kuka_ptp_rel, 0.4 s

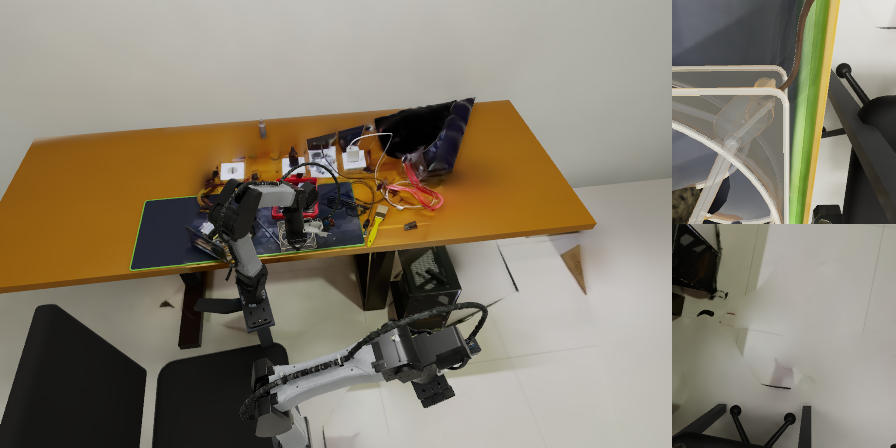R joints -7 84 98 -78 -9 -3, 322 -244 284, 46 10 -88, 0 -99 -11, 86. L joints 37 86 47 -51 0 46, 184 369 35, 0 0 -100, -16 -99 0, 32. Camera 24 -494 1152, 21 62 -76, 94 -33 0

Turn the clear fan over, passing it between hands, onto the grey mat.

R: PTP_REL {A1 3.54, A2 4.41, A3 1.44, A4 6.11, A5 -3.62, A6 6.81}
R: GRIP(85.2)
L: PTP_REL {A1 0.06, A2 0.09, A3 -0.05, A4 0.16, A5 0.00, A6 0.03}
L: GRIP(30.9)
